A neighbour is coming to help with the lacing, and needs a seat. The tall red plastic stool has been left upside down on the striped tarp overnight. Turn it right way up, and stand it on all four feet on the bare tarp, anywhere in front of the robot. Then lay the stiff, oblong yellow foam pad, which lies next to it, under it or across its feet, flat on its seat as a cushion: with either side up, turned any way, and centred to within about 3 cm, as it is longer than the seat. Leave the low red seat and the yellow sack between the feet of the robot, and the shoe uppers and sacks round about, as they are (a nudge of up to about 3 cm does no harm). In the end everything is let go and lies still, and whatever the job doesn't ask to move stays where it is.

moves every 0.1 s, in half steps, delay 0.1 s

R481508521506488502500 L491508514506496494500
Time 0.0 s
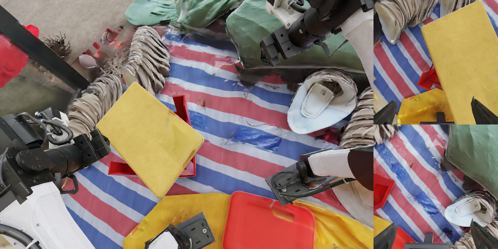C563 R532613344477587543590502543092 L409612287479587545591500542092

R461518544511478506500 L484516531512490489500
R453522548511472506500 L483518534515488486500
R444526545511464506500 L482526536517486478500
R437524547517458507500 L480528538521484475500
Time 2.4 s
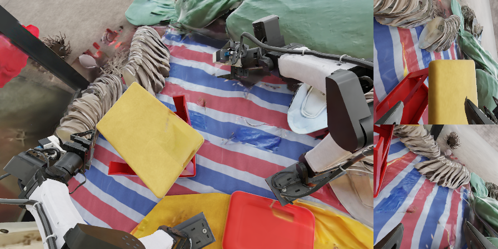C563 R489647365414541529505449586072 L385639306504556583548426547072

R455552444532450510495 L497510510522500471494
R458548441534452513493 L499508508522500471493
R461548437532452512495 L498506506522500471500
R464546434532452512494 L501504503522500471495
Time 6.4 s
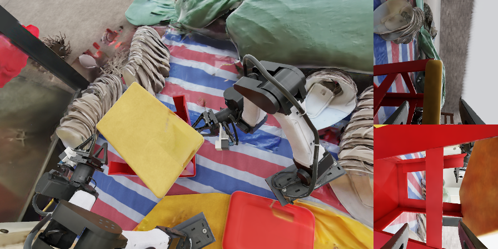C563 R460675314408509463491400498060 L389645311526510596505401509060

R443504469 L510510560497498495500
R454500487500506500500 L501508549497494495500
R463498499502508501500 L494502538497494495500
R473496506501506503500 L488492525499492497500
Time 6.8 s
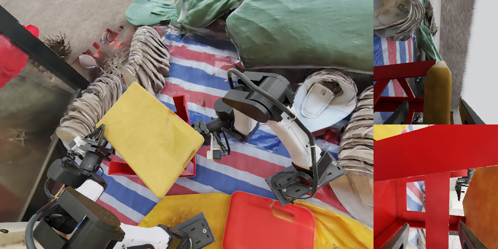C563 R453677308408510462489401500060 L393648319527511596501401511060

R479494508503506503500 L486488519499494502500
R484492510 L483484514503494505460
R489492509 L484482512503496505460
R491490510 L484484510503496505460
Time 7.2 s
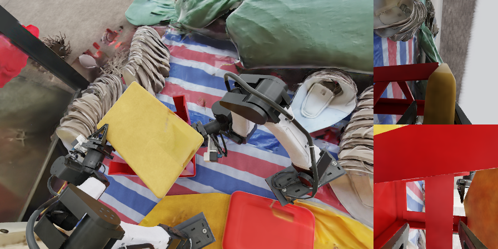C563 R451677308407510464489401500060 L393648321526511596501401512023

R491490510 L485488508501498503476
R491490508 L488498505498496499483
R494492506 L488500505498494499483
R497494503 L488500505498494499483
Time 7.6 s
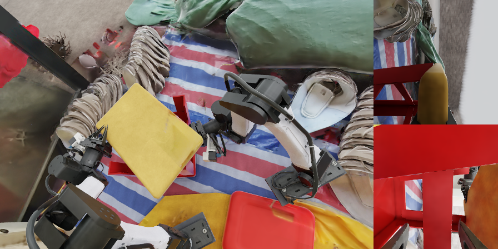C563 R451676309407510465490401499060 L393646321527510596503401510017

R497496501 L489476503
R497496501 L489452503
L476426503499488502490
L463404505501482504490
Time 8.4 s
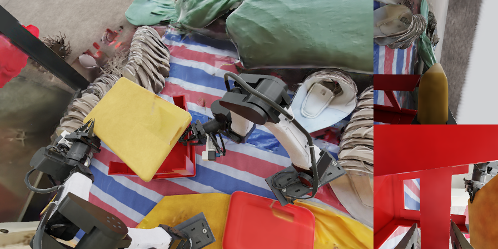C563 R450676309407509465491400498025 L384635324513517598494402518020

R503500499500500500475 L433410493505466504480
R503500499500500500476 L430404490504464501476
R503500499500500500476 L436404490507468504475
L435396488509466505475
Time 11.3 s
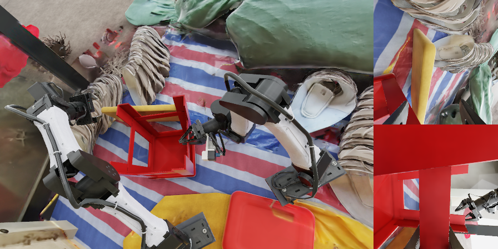C563 R450676309407509465491400498024 L376653344500587549495451587061

L497522510484510516500
L495522509489508513500
L497524510493508510500
L503524511493508508500
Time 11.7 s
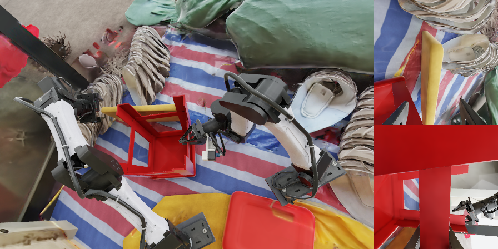C563 R450676309407509465491400498024 L376658345497591542501458591061

L503520511494506506500
L503518511494506506500
L501516509496506505500
L503514511496506505500
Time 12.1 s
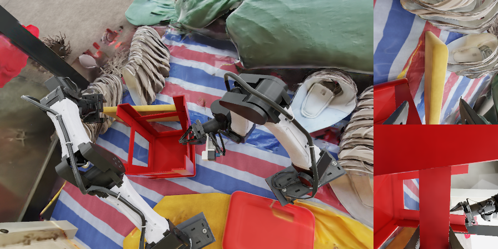C563 R450676309407509465491400498024 L377661345496592539503462592061

L503514509496506505500
L503512509497506503500
L502506507
L500500506
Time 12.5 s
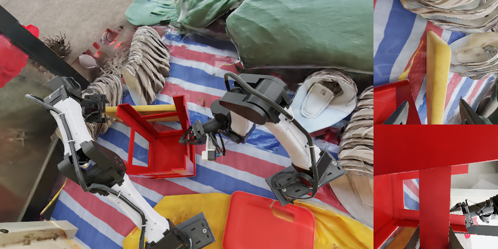C563 R450676309407509465491400498024 L377664346496593536505464593061

L499496508
L499496508
L499496508
L501500504
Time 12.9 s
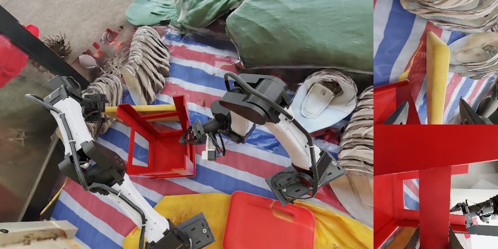C563 R450676309407509465491400498024 L377663346496593537506463593061

hold
hold
hold
hold
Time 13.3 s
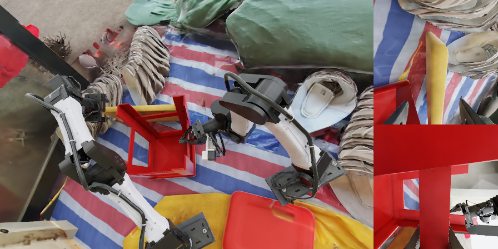C563 R450676309407509465491400498024 L377663347496593537507463593061

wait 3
L500526515499498504500
L499552529498496506500
L501560530496496505500
L502576521494496500500
L494578519496494499500
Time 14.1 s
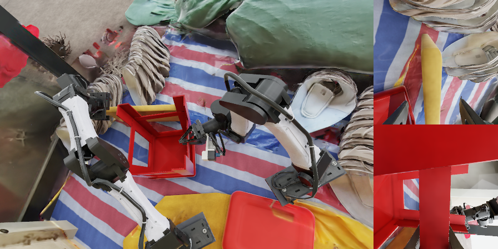C563 R450676309407509465491400498024 L378670352493593537509464593061

L491566514499494497500
L496556505495494496500
L500540500495494496500
L499528502
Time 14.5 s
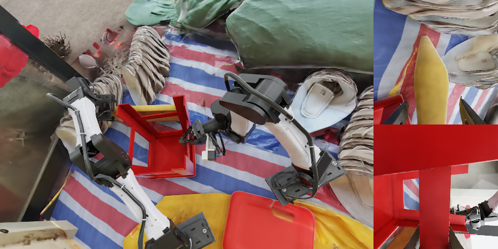C563 R450676309407509465491400498024 L376679354493593536508465593061

L499512504501496498460
L497502503502496501460
L497500503502496501460
L499498504503496499476
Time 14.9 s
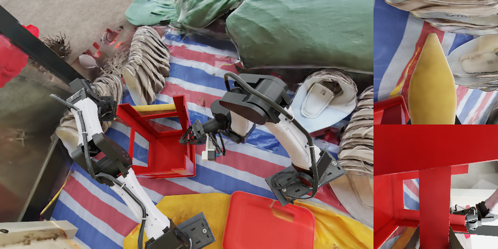C563 R450676309407509465491400498024 L377681354493593535508466594016

L497500503503496499484
L497500503503496499484
L499500504503498499484
L498492493499486496490
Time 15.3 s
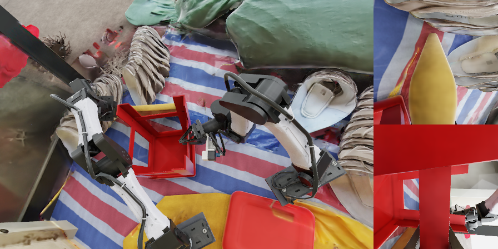C563 R450676309407509465491400498024 L376680354493593535507465594016

L499486483497476491490
L499474477497468489490
L498460474500464487490
L494444473502460488490
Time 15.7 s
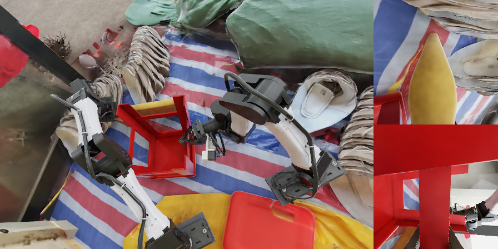C563 R450676309407509465491400498024 L377681353493594532494467594016

L493430470504458489490
L493414468506456489490
L487404469509456492490
L482388469514456494490
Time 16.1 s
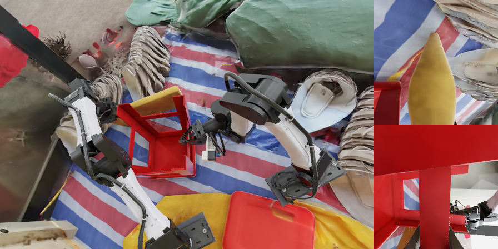C563 R450676309407509465491400498024 L379678348496596527474473593016

L478376470518456497490
L482372465518456495490
L488380458517458493490
L487386456518460491490
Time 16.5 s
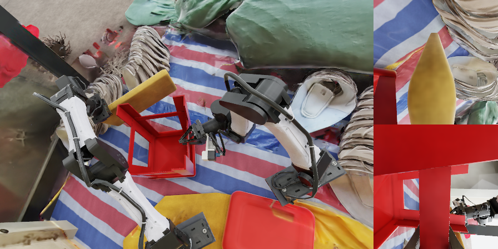C563 R450676309407509465491400498024 L376664346491594533455467583016

L488388452518460491490
L479376447525464493490
L472360443531468495490
L458358449538484506490
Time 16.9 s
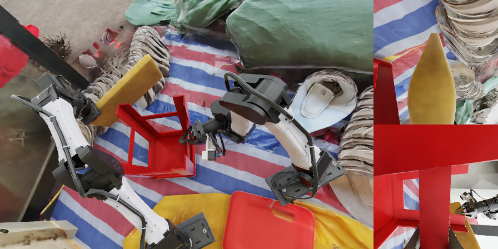C563 R450676309407509465491400498024 L371650339486591538440462570016

L444362457541498515490
L443378467541504522490
L445390476539508523490
L453396477536506524490
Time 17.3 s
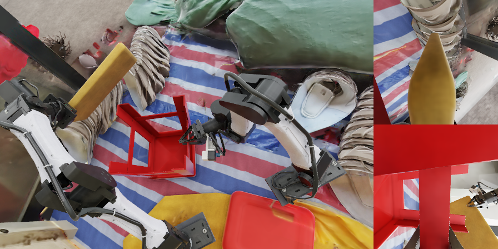C563 R450676309407509465491400498024 L358633336473578556442440556016

L457394476536502526490
L463392465535498528490
L466390456535494530490
L470392442532492531490
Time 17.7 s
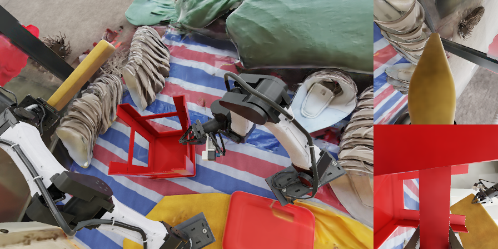C563 R450676309407509465491400498024 L347621334460561568452422541016

L474398435530490531490
L478398430531488527490
L483398428534488524490
L497424444525492512490
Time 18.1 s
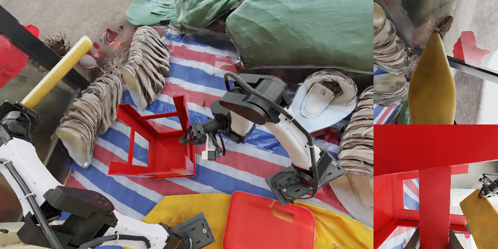C563 R450676309407509465491400498024 L339607326445540573465409523016

L511450464513498504490
L518468483508502501490
L518474489506504502490
L518474489506504502490
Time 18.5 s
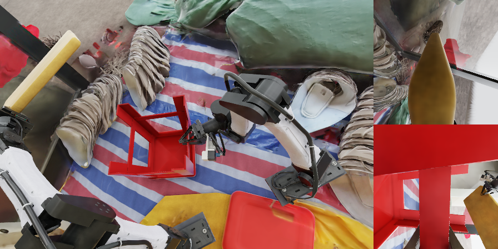C563 R450676309407509465491400498024 L338604323443537573465408518016

L518472489505504504490
L516472488505502504490
L509474490
L502484492
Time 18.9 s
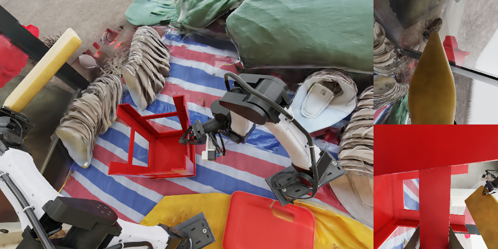C563 R450676309407509465491400498024 L341601322443534575466407517016

L497500497
L496506499
L497508501
L497506501
L497506501
L497506501
L497506501
L497506501
L498506499
L497506501
R485480495501502490490 L497506501
R468462490500504481490 L498504499
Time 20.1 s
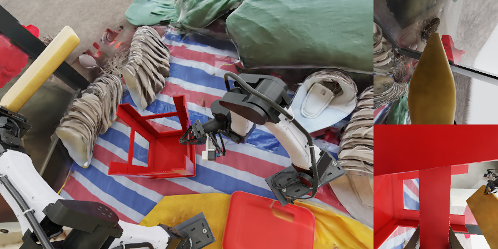C563 R450676309407511464489401498025 L341600321443534575466407516016

R456436486501508477490 L497504501
R454426485502512475490 L498504499
R457412484502514475490 L498504499
R459400483502516475490
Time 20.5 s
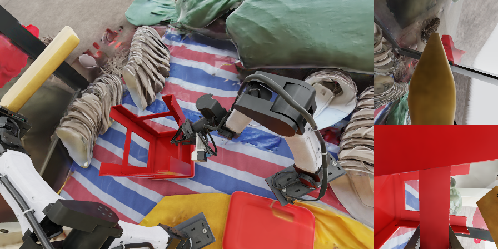C563 R443668306410529468470405500024 L341600321443534575466407516016

R463394484502520475490
R463384484501524477490
R468390490500528479490
R469394492502532480490
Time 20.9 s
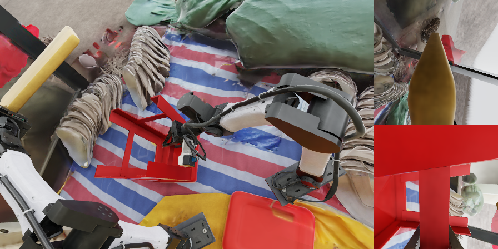C563 R440661301418551474446416506024 L341600321443534575466407516016

R473400500501534484490
R476402503501536484490
R484408510499536485490
R489410513498538487490
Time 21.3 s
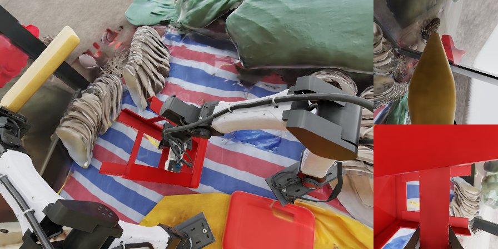C563 R439657298429568484430431517024 L341600321443534575466407516016

R495414517495538488490
R499418516493538487490
R503424518491538489490
R503430518488538490490
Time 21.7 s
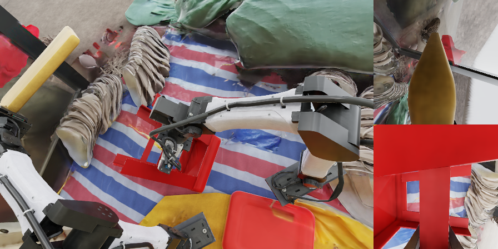C563 R444655299442581493422447532024 L341600321443534575466407516016

R504442520487538489490
R509456519483536488490
R511472525480536485490
R512482529478534485490
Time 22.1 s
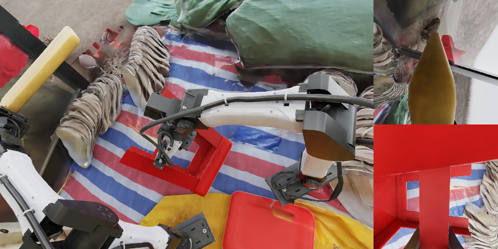C563 R449653300455589494421463548024 L341600321443534575466407516016

R499498548476534484490
R489512562473534485490
R471520566474528490490
R460520561473520492490
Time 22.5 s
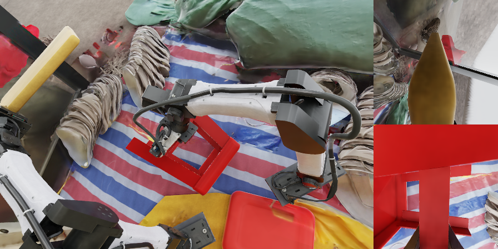C563 R451661310468594491426481564024 L341600321443534575466407516016

R455514549477516495490
R461498530480510502490
R464494522486508506490
R462496520487506508490
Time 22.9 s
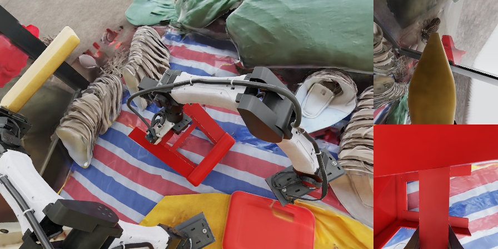C563 R447666317475596486428492569024 L341600321443534575466407516016

R460498521491506510490
R458500520493504510490
R459500518494504511490
R460500519496504511490
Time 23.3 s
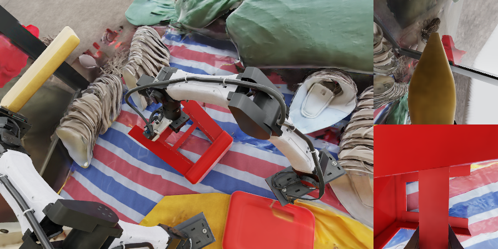C563 R445668319477596482429496570025 L341600321443534575466407516016

R465502518496504511490
R467502519497504510490
R466504521498504508490
R466506521499504508490
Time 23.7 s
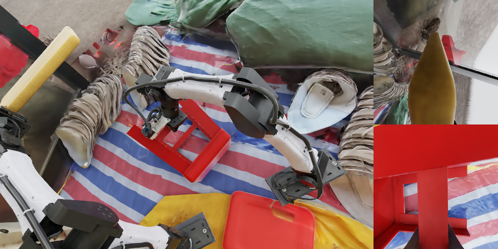C563 R443669321476595481429497571025 L341600321443534575466407516016

R471504518499504508490
R474502515501502509490
R477500514501502509490
R477500514502502507490
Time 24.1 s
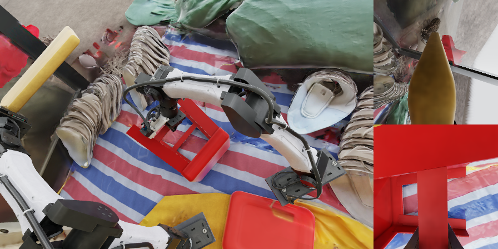C563 R442670321475595480429496571024 L341600321443534575466407516016

R477500514502502507490
R479500514502504507490
R484500510500504506490
R484500510500504506490
R487500508
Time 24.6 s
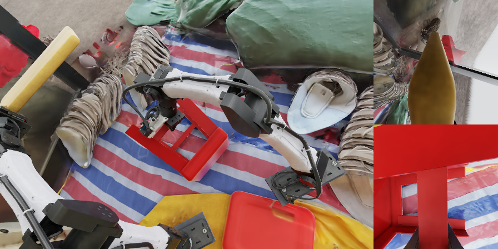C563 R441670322474595480429495571025 L341600321443534575466407516016

R489500507
R494500506
R497500503
hold
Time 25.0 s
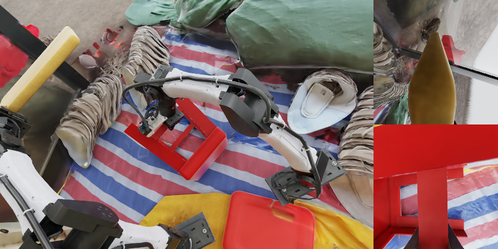C563 R439670323472594481430494571025 L341600321443534575466407516016

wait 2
R500500500501502498533
R500500500501502498533
R503500497499500497525
R515504492498496493500
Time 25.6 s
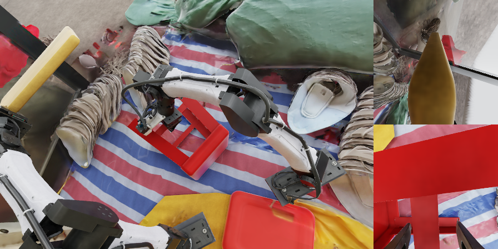C563 R437669324469593482432491573056 L341600321443534575466407516016

R515506492500496494500
R511504493499496496500
R510504495
R522460505501496498522
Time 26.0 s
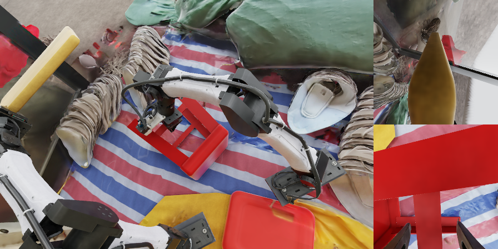C563 R438669324470594482432493573056 L341600321443534575466407516016

R534416513501496498522
R528384526505496506511
R520376536507498511500
R532408506505492510500
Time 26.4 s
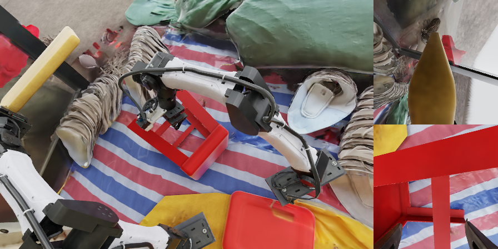C563 R445655325475595480431497573078 L340600321443534575466407516016

R538442474503486509500
R542466459499484504500
R540470448499486510500
R537482436498488514500
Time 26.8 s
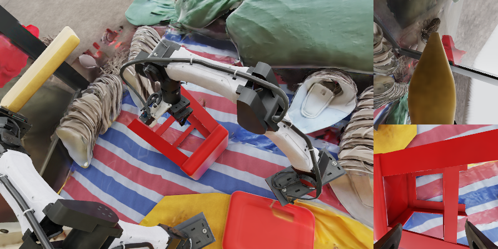C563 R452652322476595478428498569078 L340600321443534575466407516016

R538492432494490511500
R537500424492494512500
R533508422491500516500
R537510422489502515500
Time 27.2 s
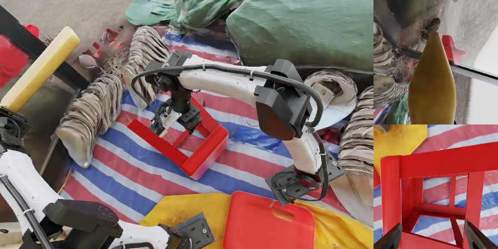C563 R458656313473593476426496567078 L340600321443534575466407516016

R536510419488504519500
R535510423486506523500
R534510427485506520500
R522500444486504517500
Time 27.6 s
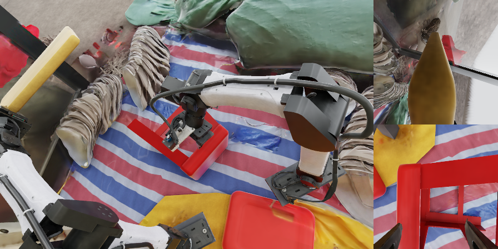C563 R464661302465590473427492568078 L340600321443534575466407516016

R516504455489502515500
R511508464493500517500
R513510464493500515500
R512506468493500515500
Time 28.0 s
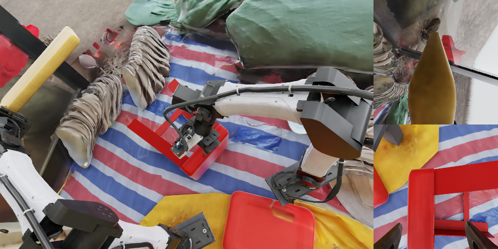C563 R466665298459587471428489569078 L340600321443534575466407516016

R509502471494500513500
R508498473494498513500
R505496477494498513500
R507498477494498513500
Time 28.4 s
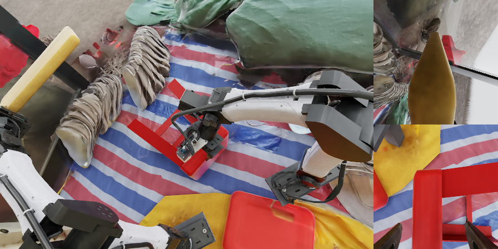C563 R468667296456585470429488569078 L340600321443534575466407516016

R507498477494498511500
R507494479495500509500
R503488484497500510500
R500486485497500510500
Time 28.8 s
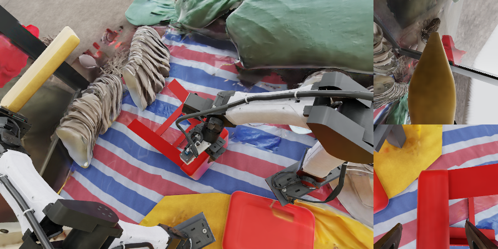C563 R468669295454583469429487569078 L340600321443534575466407516016

R500486487498500508500
R502486488496500505500
R502486488498500506500
R499488489498498506500
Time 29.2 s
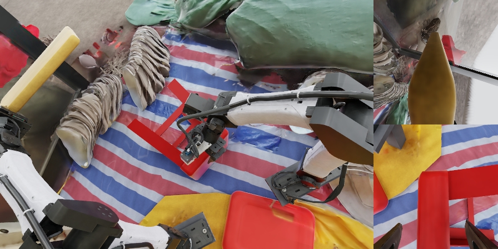C563 R469668294453582469429486569078 L340600321443534575466407516016

R499492491
R499498496
hold
hold
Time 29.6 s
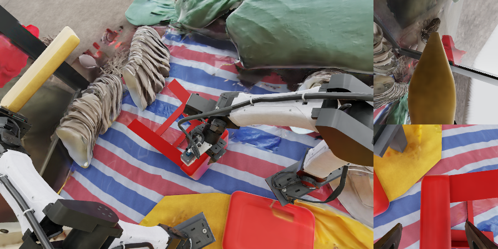C563 R468667293452581468429485569078 L340600321443534575466407516016

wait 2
R500512506494500494500
R500524513489500488500
R500544515489500488500
R497558522494500494500
R495550522
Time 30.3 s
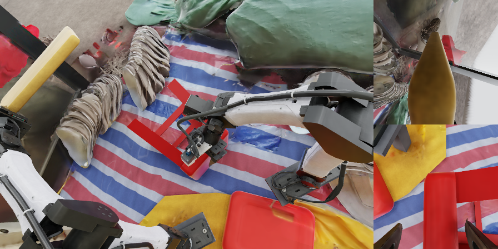C563 R468672293454582464429491570078 L340600321443534575466407516016

R506548514
R510540509497498495500
R508532509
R506526508499498496460
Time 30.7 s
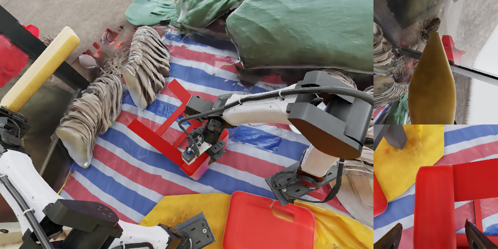C563 R468675295454581464429490570078 L340600321443534575466407516016

R506522506497498495460
R508520507497498495460
R506520508499500496460
R506520508499500496460
